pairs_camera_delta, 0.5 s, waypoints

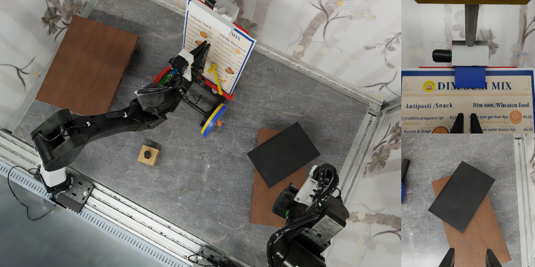R 237 140 714, 26 -36 89, 90 43 -8, 32. L 12 -225 756, 58 -80 -17, 80 60 -11, 9. Camera 1022, -1 -18 -98

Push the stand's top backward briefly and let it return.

R: position x=+1 y=+1 z=+1 rotation rx=-0.3 ry=+0.2 rz=+0.5 grip=-1 | L: position x=+6 y=-10 z=+14 rotation rx=-11.5 ry=-7.8 rz=+0.3 grip=-9
